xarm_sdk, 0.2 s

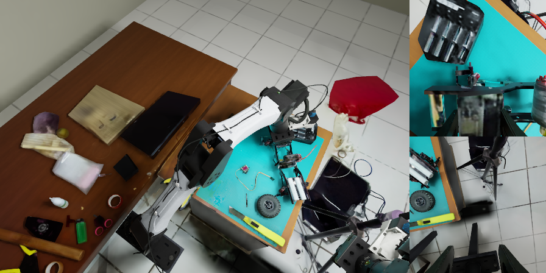R 221 -251 225, 28 -5 -96, -20 -98 0, 54. L 510 -4 85, 25 -29 -92, -75 -66 0, 47. Camera 45 13 784, 40 26 -88, 54 -84 0
right.set_servo_cartesian([221.1, -251.0, 225.4, -179.9, -16.6, -11.5])
right.set_gripper_position(495)
left.set_servo_cartesian([510.4, -4.1, 85.1, 179.9, -22.6, -48.6])
left.set_gripper_position(432)

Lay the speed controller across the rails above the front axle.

right.set_servo_cartesian([221.4, -250.9, 225.7, -179.8, -16.7, -11.5])
right.set_gripper_position(498)
left.set_servo_cartesian([509.7, -5.3, 86.2, 179.7, -23.0, -48.9])
left.set_gripper_position(552)
